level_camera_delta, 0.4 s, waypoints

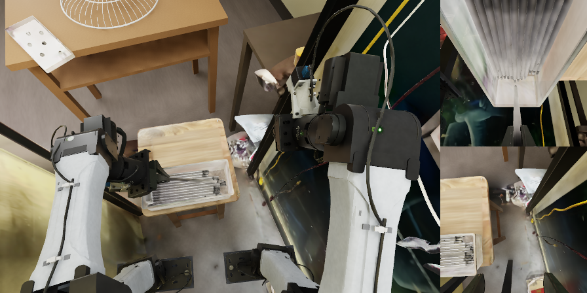R 163 424 227, -7 87 48, 99 1 12, 50. L -118 577 160, 56 82 8, -16 1 99, 8. Camera 732, 4 91 40, 100 -4 0

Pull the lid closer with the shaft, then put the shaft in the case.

R500500500500500500499 L500500500500500499497
